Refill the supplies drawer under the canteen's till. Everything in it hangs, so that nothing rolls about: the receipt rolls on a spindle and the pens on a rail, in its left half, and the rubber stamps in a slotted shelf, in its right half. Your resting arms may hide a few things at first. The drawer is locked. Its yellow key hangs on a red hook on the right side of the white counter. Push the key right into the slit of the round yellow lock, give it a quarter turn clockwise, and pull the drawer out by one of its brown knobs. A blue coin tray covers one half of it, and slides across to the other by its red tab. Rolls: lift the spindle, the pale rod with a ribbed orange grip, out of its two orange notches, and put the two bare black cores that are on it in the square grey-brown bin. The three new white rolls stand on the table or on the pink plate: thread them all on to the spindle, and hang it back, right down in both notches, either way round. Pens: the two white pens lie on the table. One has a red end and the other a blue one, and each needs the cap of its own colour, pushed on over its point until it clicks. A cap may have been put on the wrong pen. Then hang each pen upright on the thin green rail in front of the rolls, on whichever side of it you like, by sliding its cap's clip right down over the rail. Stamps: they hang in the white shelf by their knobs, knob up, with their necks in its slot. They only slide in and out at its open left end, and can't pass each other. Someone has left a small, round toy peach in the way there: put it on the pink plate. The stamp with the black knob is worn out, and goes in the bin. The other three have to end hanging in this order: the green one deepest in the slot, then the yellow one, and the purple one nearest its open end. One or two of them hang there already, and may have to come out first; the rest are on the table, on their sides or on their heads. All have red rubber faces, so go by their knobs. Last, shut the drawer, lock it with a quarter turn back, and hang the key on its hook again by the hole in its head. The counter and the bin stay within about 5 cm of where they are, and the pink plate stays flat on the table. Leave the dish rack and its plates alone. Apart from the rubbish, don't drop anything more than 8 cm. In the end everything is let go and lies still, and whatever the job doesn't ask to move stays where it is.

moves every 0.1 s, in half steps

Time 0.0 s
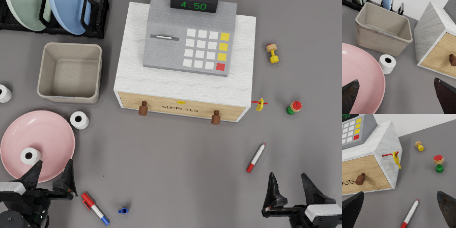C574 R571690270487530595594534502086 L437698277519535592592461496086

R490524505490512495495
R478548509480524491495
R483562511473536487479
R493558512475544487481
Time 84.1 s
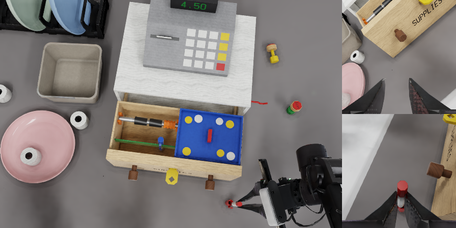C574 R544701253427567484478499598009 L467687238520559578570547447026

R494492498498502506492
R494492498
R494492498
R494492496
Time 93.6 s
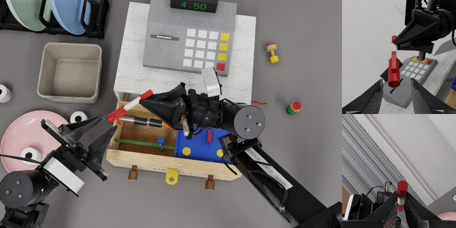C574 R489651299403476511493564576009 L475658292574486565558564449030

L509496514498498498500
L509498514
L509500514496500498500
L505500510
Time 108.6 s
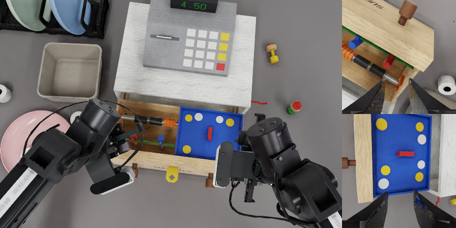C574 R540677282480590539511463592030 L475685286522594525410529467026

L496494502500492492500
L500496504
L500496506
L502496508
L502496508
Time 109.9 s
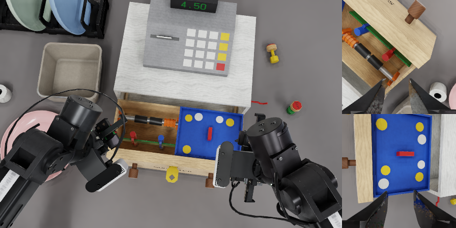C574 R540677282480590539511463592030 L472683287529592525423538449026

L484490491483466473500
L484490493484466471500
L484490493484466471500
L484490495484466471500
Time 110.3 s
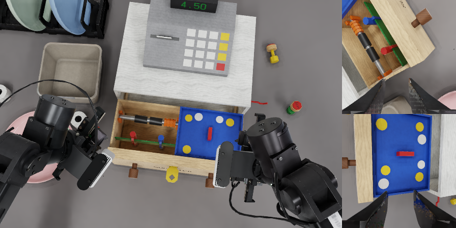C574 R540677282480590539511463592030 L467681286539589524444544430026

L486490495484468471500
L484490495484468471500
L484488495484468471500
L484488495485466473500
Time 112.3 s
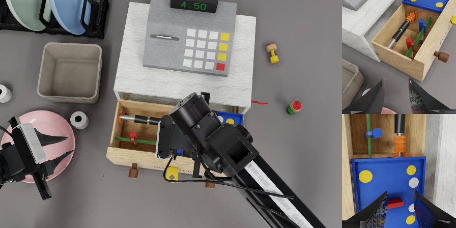C574 R516683294493593535511466593030 L450676283563564543545514412026

R443530527495504488500 L488490501493482482500
R465526516495504490500 L494490500495486486500
R477522513498504492500 L496492500497488488500
R479524513498504492500 L496494500497490490500
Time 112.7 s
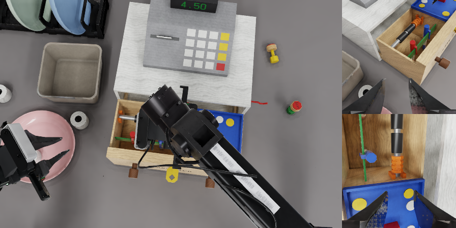C574 R508687298497595532512468594030 L448675283564561547555507416026

R479528511498504492500 L496494500497490490500
R482526507498502492500 L496494500498492492500
R488520507498502494500 L498492500500494494500
R490518507500502494500 L498494502500496494500
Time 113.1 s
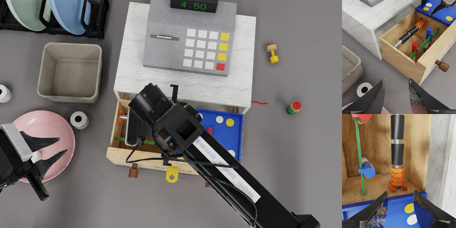C574 R505691299500595531512469594030 L447674283564560549559502420026

R492516504500502494500 L498494502500496496500
R492516504500502494500 L498494502500496496500
R492514504 L498494500
R492516504 L498494500502496496500
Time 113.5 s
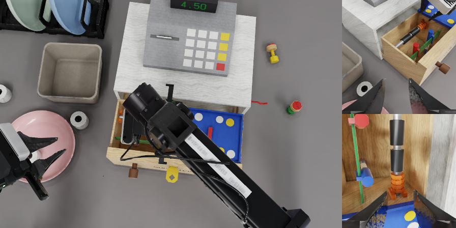C574 R503693300502595531512469594030 L446674283563559550562500421026

R496512502498502496500
R500508502 L502496502
R502506500 L502496502
R502506500 L502496502
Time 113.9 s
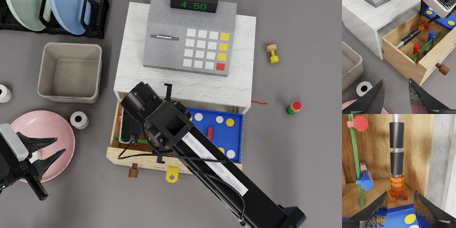C574 R502694301502595530512470594030 L446674282563558551563500422026

R502506500
R502506500
R502504500
hold
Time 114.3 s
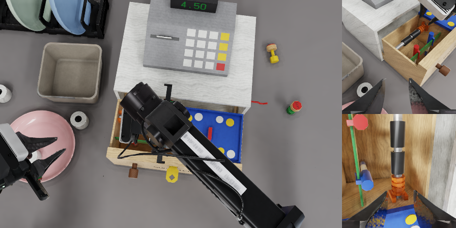C574 R502694300503595530512470595030 L446674283564558551562500422026

hold
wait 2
R500522506492498500500
R499538510484498501500
R499542510482498501500
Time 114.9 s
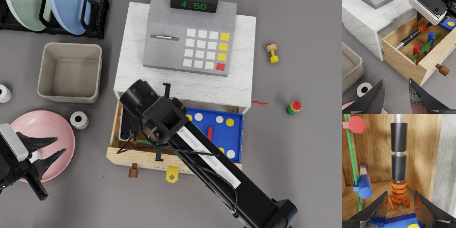C574 R502699302504597525512475596030 L447674283564558551562500422026

R500534504484498501500
R502526504488500503500
R498522498490498503500
R500520500492498502500
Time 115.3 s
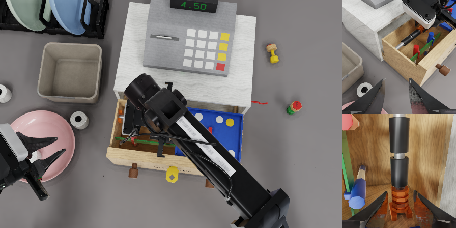C574 R503704303503598519513481597030 L447674283564558551562500422026

R500518502492498502500
R498516502494498502500
R498518500494498502500
R498516500494498502500
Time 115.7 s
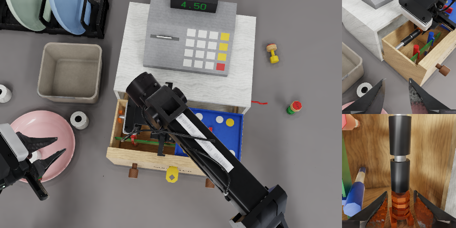C574 R503706303503599516513484598030 L447674283564558551562500422026

R498514500494498502500
R500508500496498502470
R498500500498498502470
R498500500498498502481
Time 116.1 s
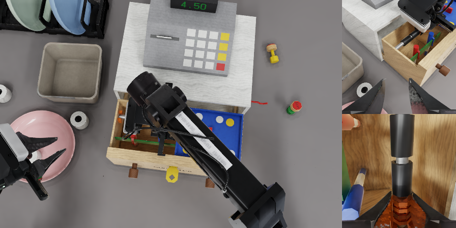C574 R503708303503599514513486598020 L447674283564558551562500422026

R500500500498498500481
R500500500498498500481
hold
hold
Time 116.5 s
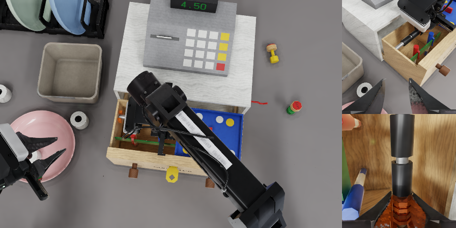C574 R503708303502599513513486598020 L447674283564558551562500422026

hold
hold
R498488500503500514490
R496476500505500528490
R486472501506500530490
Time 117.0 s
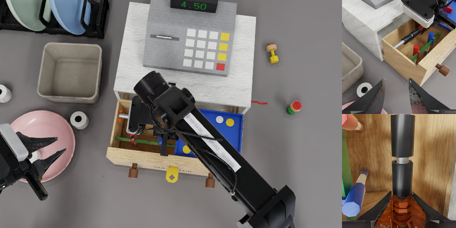C574 R503706303493599515514486598020 L447674283564558551562500422026

R478472503507500524490
R482464503512502507490
R484448503520502497490
R486428503527502487490
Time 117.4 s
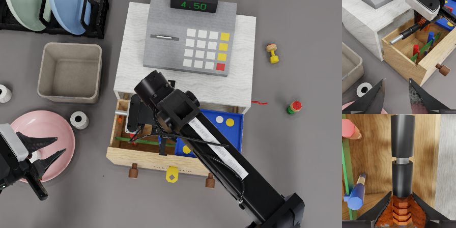C574 R500700304491597523513479597020 L447674283564558551562500422026

R494422500529504478490
R502436500520496493490
R504458498510486507490
R498462496507478524490 L524496507505500486500
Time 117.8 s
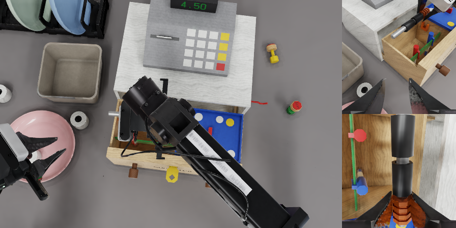C574 R500690303492594532506469595020 L447674283564557551562500422026

R490454503508476534490 L551490515511498471500
R484456503506474536490 L565482521514496461505
R482458499506472536490 L563476527516494459505
R482460495506470536490 L563474527518494459507
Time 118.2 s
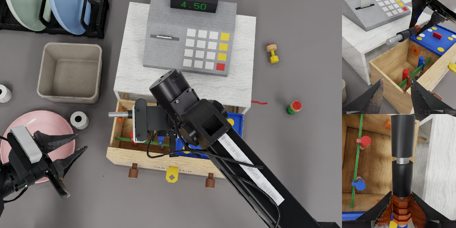C574 R499684303469590530498468595020 L460673285575537554561492421031

R482456497506470536490 L562472529518492461505
R482456497506472536490 L560472531518490461507
R482456495504472536490 L558470531518488459505
R484458493504472534490 L552470529516490461500
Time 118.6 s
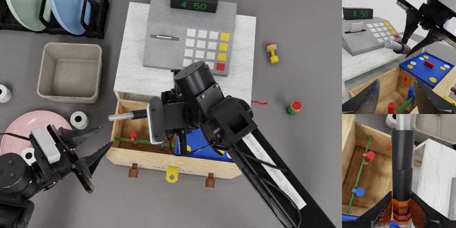C574 R498678303447581524489465593020 L473671288580514558559484421038

R486460493504476530490 L541468526514490465500
R486466493503480524490 L531472522513490471500
R488474495503488516490 L515480517509492484500
R492482494503494510490 L511484515507492486500
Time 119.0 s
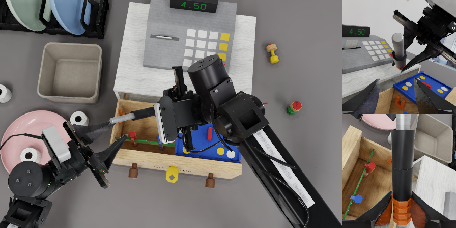C574 R496675302436574519484463591020 L479668290580499560558480421038

R494486496502498506490 L515488513507492486500
R496488498502498506490 L513492513505492486500
R496488498502498506490 L509488512505494488500
R496488496 L509490512505494490500
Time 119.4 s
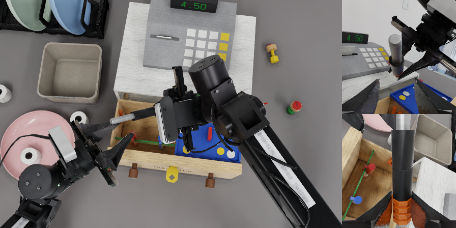C574 R496674302435573519484462591020 L483668291579491560558478421038

R496490496 L509492512505494490500
R498494498 L509494512503494490500
L505492510504494492500
L500494508502494494500
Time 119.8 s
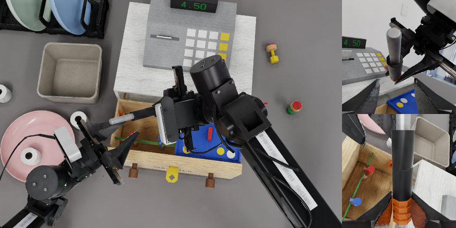C574 R496673302434572519484461591020 L485667292579486560557477421038

L496496508502494496500
L494500506
L494500506
L494500506
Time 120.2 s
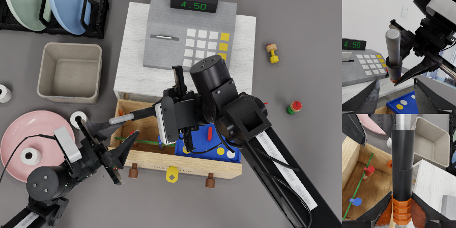C574 R496673302434572519484461591020 L485667292578485561557477421038

L494500508
L496500506
hold
hold
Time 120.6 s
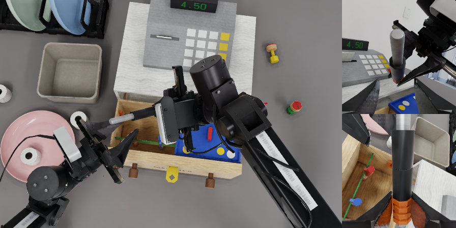C574 R496673302434572519484461591020 L485667293577485562558477422038

hold
hold
L513496511
L525494519
L527494519
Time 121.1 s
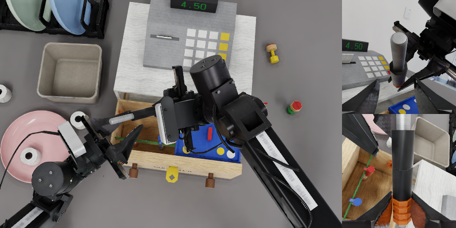C574 R496673302434572519484461591020 L487666295577485562558476422038

L523494515
L519496513
L514500509498500502500
L514502509
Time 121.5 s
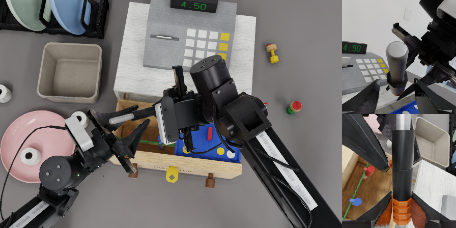C574 R496673302434572519484461591020 L490664298577485562558476422038

L514500509
L514502509
L512502507
L508504504500500502462
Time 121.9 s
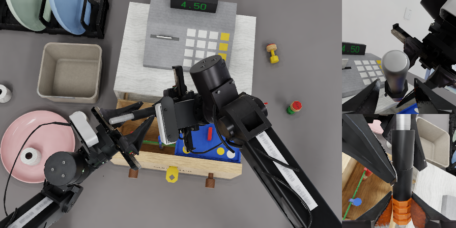C574 R496673302434572519484461591020 L493664299577485562558475423031

L504504502500500502462
L502504500500500502476
L502504500500500502483
L502504500500500502483
L502504500500500502483
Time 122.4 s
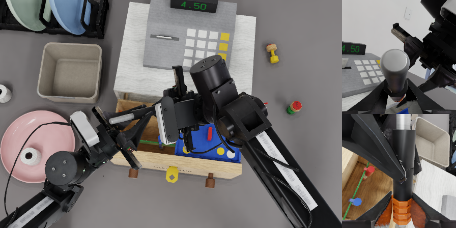C574 R496673302434572519484461591020 L493664299577485563558475423018

L500502500
L500502500
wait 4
L481488489
L463474480
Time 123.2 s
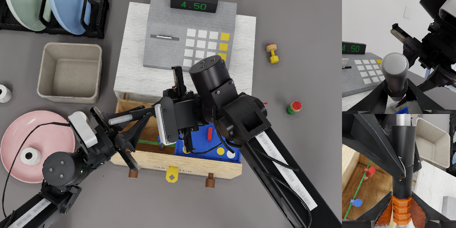C574 R495673301433572519484461591020 L491663298577486562558476422018

L453462476
R502502504 L453462474
R502502504 L453464474
L453464474
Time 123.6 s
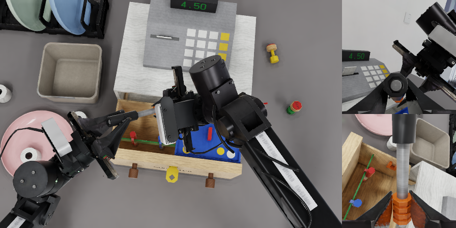C574 R495673301433572519484461591020 L482655294577485563559477423018

L453464474
L453464474
L447466483494498502490
L441468491492498506490
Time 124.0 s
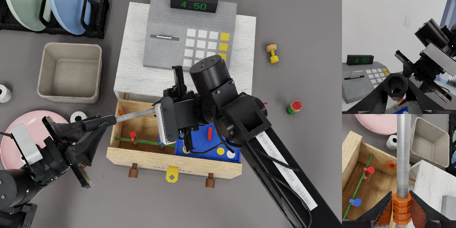C574 R496673302434572519484461591020 L472648290576487563560477423018

L449496521485492513490
L456522546479488519490
L472528543481492519490
L472532541483492519490
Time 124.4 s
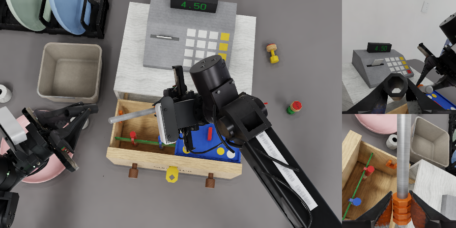C574 R496673302434572520484461591020 L464652297572504569567474431018

L470536544483492521490
L472534539485492519490
L472536539485490521490
L470540544483488523490
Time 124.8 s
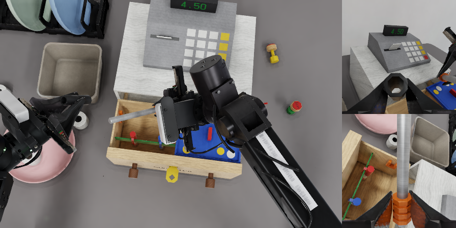C574 R496673302434572520484461591020 L458659305567521571574475438018

L472536539485488521490
L470540540485490521490
L468540546485488523490
L472536541487490521490
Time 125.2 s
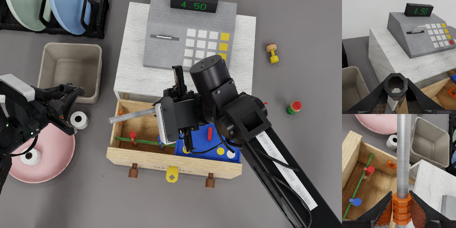C574 R496673302434572519484461591020 L453668313557539572582478446018

L472538539485490521490
L470542546483488523490
L472540541485488521490
L474542539485488521490
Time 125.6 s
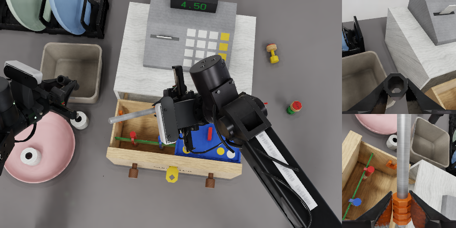C574 R496673302434572519484461591020 L448677320546555570588484455018

L472544545485488521490
L476538541487490519490
L476542539485490521490
L476544545483490523490
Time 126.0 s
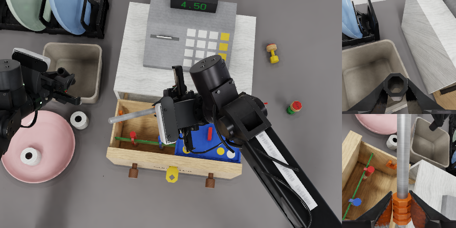C574 R496673302434572519484461591020 L444685328534568565592491462018

L478542539485490519490
L478546539483488519490
L478548545483488521490
L480544541485488521490
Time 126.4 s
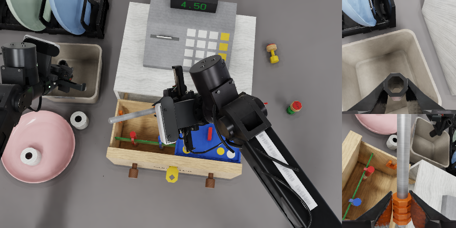C574 R496673302434572519484461591020 L440695335520579558595499469018

L482548535485488519490
L482552539485488519490
L484554539485490519490
L489552523491492511490
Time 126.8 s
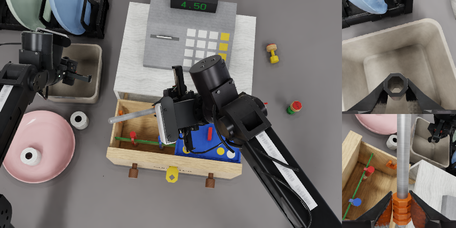C574 R496673302434572519484461591020 L437705341506587550596508473018

L497544512498496504490
L499536510
L501528512
L501522512
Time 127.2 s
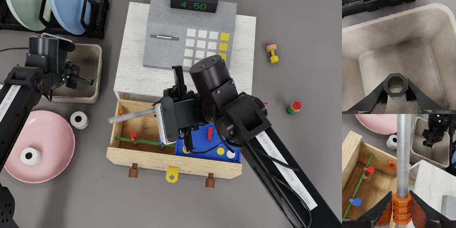C574 R496673302434572519484461591020 L436712341505587548596509474018

L501518512
L501516512502498500490
L499516512
L501516510
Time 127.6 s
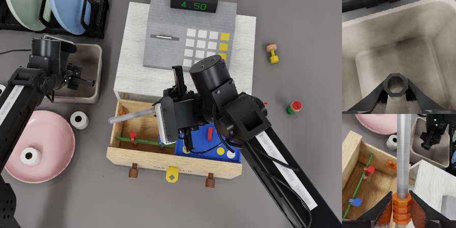C574 R496673302434572519484461591020 L436715341505588548596509474018

L501514510
L501510510
L501506510504498500525
L501502510504498500525
